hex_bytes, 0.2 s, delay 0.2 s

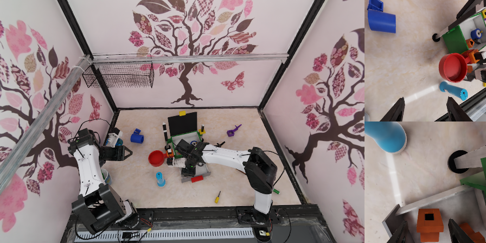R 8 822 339, -28 96 2, 8 0 100, 56. L -285 683 369, 45 79 41, 89 -40 -22, 54. Camera 888, -1 77 64, 100 1 0

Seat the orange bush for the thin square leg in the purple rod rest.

80580084A8008008006888008008008008008006C9
